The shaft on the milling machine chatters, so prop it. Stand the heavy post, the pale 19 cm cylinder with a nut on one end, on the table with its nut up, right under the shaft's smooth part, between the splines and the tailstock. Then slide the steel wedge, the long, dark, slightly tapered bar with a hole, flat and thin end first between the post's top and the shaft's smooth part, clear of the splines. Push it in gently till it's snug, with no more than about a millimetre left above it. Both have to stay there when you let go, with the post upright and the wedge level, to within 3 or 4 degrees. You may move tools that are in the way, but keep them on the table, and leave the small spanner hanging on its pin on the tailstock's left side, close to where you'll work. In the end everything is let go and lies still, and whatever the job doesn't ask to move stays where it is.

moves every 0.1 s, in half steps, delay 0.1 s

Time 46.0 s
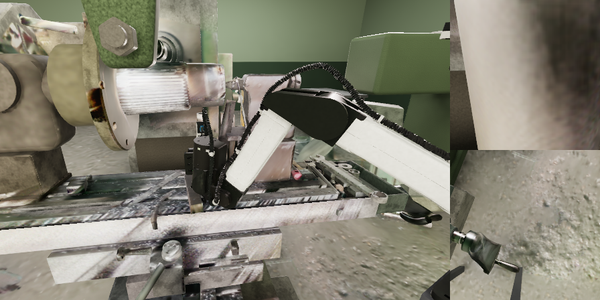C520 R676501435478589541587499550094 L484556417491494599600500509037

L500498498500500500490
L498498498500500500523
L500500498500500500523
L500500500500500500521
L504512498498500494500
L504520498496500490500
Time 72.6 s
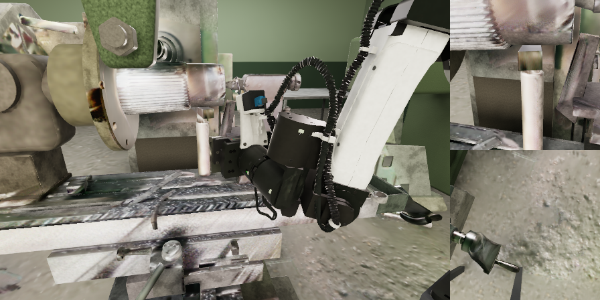C520 R676501435478589541587499550094 L502531367461490591592501540078

hold
hold
hold
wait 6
L500496500
L500494500
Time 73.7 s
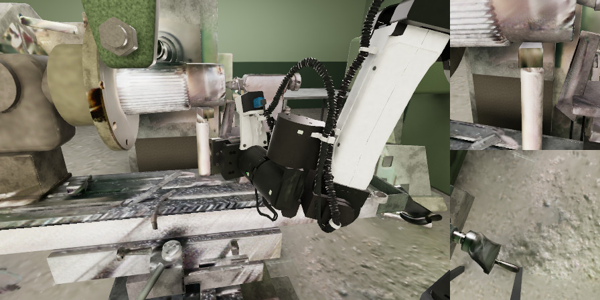C520 R676501435478589541587499550094 L502532367461490591592500540078

L500494500
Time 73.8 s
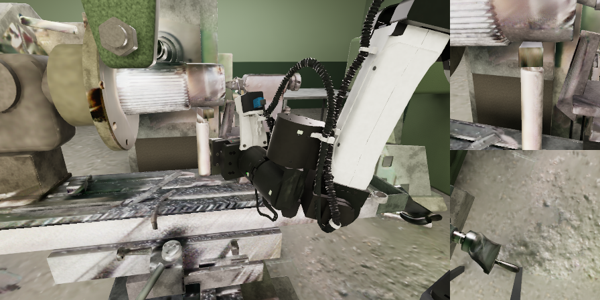C520 R676501435478589541587499550094 L502532367461490591592500540078

done
